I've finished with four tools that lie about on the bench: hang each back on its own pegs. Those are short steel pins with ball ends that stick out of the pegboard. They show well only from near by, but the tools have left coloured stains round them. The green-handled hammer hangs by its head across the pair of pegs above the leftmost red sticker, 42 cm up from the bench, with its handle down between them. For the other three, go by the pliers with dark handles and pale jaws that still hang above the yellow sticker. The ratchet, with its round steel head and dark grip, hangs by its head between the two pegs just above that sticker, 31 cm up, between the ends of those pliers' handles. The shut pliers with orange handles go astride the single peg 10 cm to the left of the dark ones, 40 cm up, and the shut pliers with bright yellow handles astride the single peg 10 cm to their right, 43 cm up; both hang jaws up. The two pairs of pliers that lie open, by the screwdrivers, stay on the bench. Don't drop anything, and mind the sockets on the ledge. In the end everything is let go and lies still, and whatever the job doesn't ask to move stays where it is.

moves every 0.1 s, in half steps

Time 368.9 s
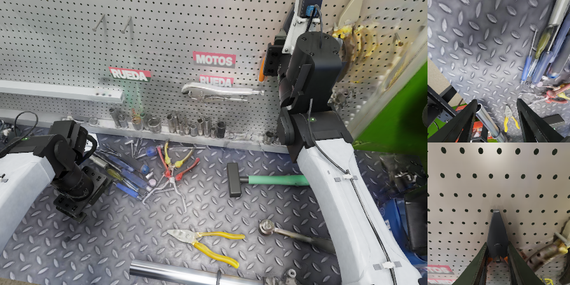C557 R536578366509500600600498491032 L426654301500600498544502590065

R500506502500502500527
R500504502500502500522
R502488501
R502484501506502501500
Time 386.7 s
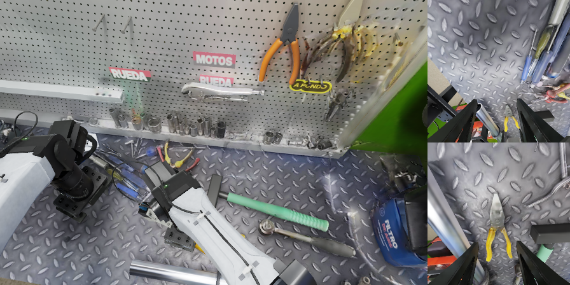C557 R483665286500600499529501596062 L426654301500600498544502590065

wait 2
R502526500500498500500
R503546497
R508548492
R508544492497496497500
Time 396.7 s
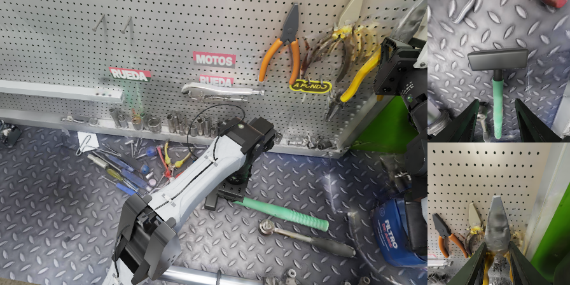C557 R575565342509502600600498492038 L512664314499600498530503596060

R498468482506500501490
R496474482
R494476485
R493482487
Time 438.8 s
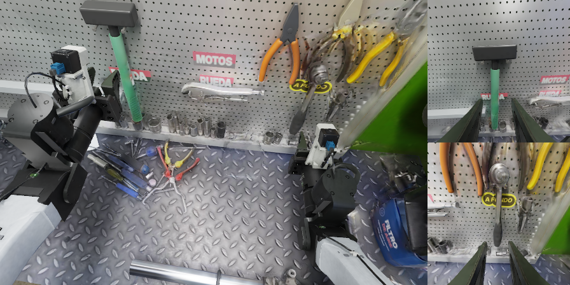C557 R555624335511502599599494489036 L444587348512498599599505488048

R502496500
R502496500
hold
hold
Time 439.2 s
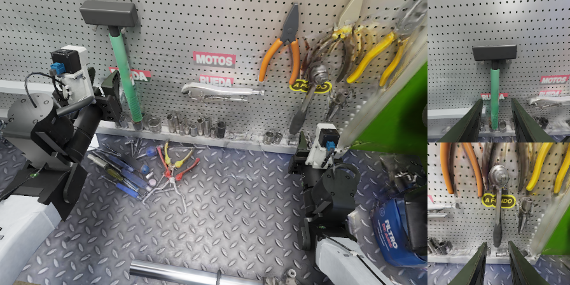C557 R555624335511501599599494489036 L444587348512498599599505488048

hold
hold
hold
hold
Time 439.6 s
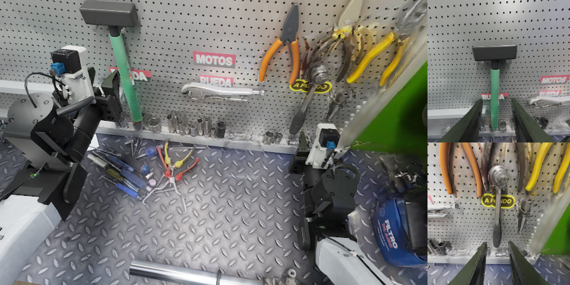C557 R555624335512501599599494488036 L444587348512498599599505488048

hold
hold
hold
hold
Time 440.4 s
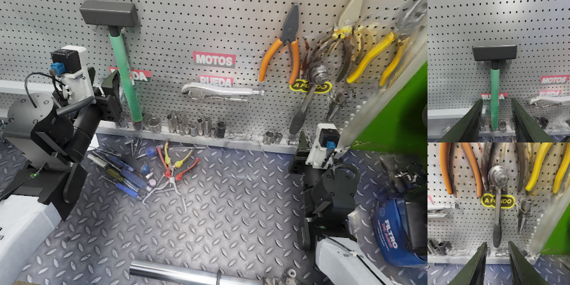C557 R555624335512501599599494488036 L444587348512498599599505488048

done
